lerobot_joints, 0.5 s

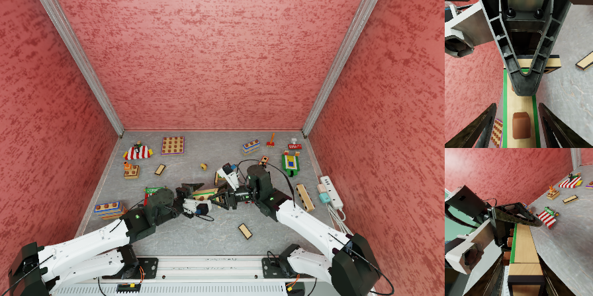R joints 34 66 41 3 -53 19, 190 -10 234, 1 97 -24, 79 -15 -59, 43. L joints -54 56 33 4 -3 52, 213 26 215, 60 -73 -33, -63 -17 -76, 67. Camera -122 -36 893, 63 -1 -77, -1 -100 1
{"right_j1.pos": 34.4, "right_j2.pos": 66.4, "right_j3.pos": 41.1, "right_j4.pos": 2.8, "right_j5.pos": -52.5, "right_j6.pos": 19.2, "right_grip.pos": 46, "left_j1.pos": -54.1, "left_j2.pos": 56.3, "left_j3.pos": 33.5, "left_j4.pos": 3.6, "left_j5.pos": -2.9, "left_j6.pos": 52.4, "left_grip.pos": 72}

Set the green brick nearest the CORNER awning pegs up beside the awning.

{"right_j1.pos": 34.4, "right_j2.pos": 66.6, "right_j3.pos": 41.4, "right_j4.pos": 2.0, "right_j5.pos": -49.5, "right_j6.pos": 18.9, "right_grip.pos": 32, "left_j1.pos": -54.0, "left_j2.pos": 61.1, "left_j3.pos": 34.3, "left_j4.pos": 7.3, "left_j5.pos": -2.6, "left_j6.pos": 52.5, "left_grip.pos": 71}
